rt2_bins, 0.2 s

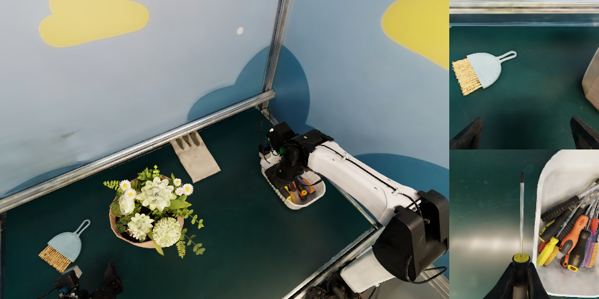R 342 -312 128, 13 0 -99, 2 -100 1, 16. L 381 295 74, 90 -6 -43, -5 -100 3, 92. Camera 155 2 762, 50 -29 -82, -50 -87 1

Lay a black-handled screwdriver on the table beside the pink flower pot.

0 131 152 125 133 126 127 224 128 128 128 128 128 128 0
